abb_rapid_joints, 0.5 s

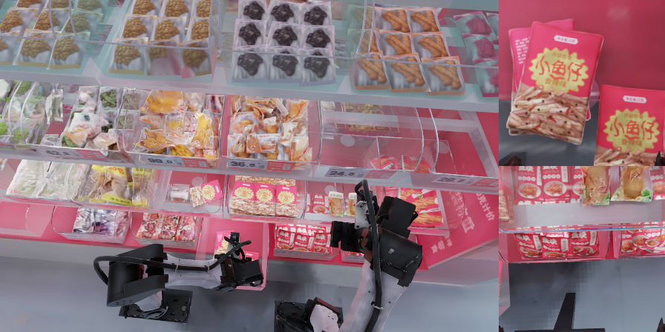R joints -23 63 93 -93 -9 -19, 187 -297 396, 48 -2 -88, -2 -100 1, 92. L joints -72 92 41 -28 -31 -69, 168 21 101, 55 1 -84, 2 -100 0, 81. Camera -89 -35 1065, 57 3 -82, 9 -100 2
T_ROB_R: MoveAbsJ [-22.8,63.0,92.8,-93.0,-9.4,-19.4], vmax, fine, tool0;
T_ROB_R: g_MoveTo 91.8;
T_ROB_L: MoveAbsJ [-71.7,91.7,41.0,-28.4,-31.0,-69.2], vmax, fine, tool0;
T_ROB_L: g_MoveTo 80.6;

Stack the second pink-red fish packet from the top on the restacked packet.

T_ROB_L: MoveAbsJ [-72.1,88.4,41.0,-32.4,-32.6,-70.1], vmax, fine, tool0;
T_ROB_L: g_MoveTo 79.7;
